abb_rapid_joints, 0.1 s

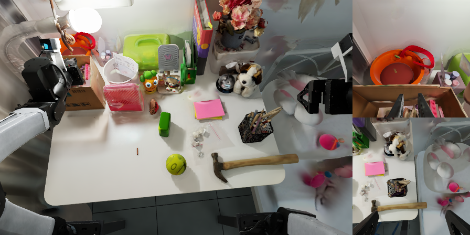R joints -12 77 98 -83 -6 -11, 281 -355 309, 49 0 -87, 0 -100 0, 94. L joints -1 101 57 25 -2 -2, 517 310 163, 94 3 -34, 4 -100 2, 21. Camera 55 -6 721, 41 -3 -91, -4 -100 2
T_ROB_R: MoveAbsJ [-12.1,77.0,98.4,-82.5,-5.8,-11.0], vmax, fine, tool0;
T_ROB_R: g_MoveTo 94.5;
T_ROB_L: MoveAbsJ [-0.9,101.4,56.6,24.7,-2.5,-2.5], vmax, fine, tool0;
T_ROB_L: g_MoveTo 20.8;

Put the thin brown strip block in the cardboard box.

T_ROB_R: g_MoveTo 94.6;
T_ROB_L: MoveAbsJ [-1.4,96.5,52.2,29.7,-4.2,-1.7], vmax, fine, tool0;
T_ROB_L: g_MoveTo 19.9;
